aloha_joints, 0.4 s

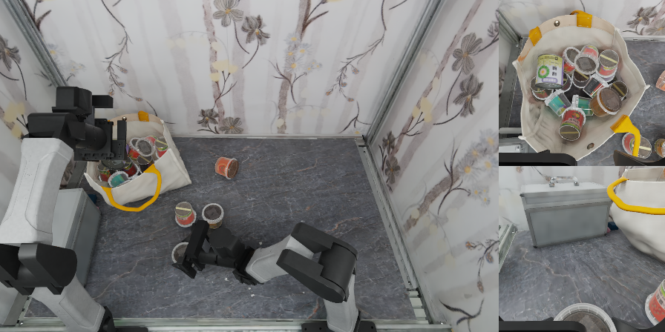R joints 60 110 44 51 -14 -5, 212 131 65, 26 93 -25, 96 -27 1, 66. L joints 0 100 117 -70 0 0, 393 303 283, 59 0 -80, 0 -100 0, 74. Camera -122 -46 895, 62 -3 -78, -2 -100 2
[-0.003, 1.745, 2.035, -1.224, -0.002, 0.000, 1.00, 1.040, 1.917, 0.764, 0.887, -0.251, -0.083, 0.89]

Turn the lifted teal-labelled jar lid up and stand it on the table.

[-0.002, 1.745, 2.034, -1.222, -0.002, 0.000, 1.00, 1.042, 1.924, 0.737, 0.892, -0.251, -0.070, 0.34]
